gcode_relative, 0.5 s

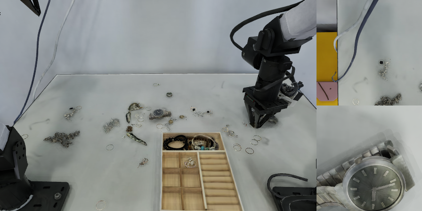R 244 -245 13, -1 1 -100, -94 -34 1, 19. L 283 352 308, 48 -1 -88, -1 -100 1, 92. Camera -245 -1 426, 81 5 -59, 4 -100 -2

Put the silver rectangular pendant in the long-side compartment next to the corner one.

T1 G91 G1 X-15.3 Y15.8 Z44.6 A1.0 B-3.5 C4.3 S16.1
